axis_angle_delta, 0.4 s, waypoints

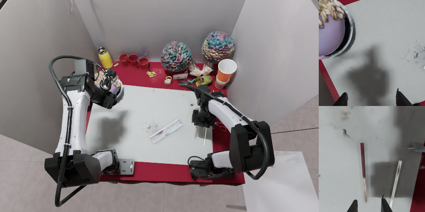R 200 -184 55, -2 0 -100, -18 -98 0, 25. L 244 233 217, 33 -16 -93, -41 -91 1, 55. Camera -129 0 877, 47 2 -89, 2 -100 -1

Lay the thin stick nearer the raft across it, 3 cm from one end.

right position: 0.0 0.7 -4.5; rotation: 0.77 0.60 0.24 0.3; gripper: 2.3
left position: 0.0 0.1 0.1; rotation: 0.41 -0.76 0.50 0.2; gripper: 5.6
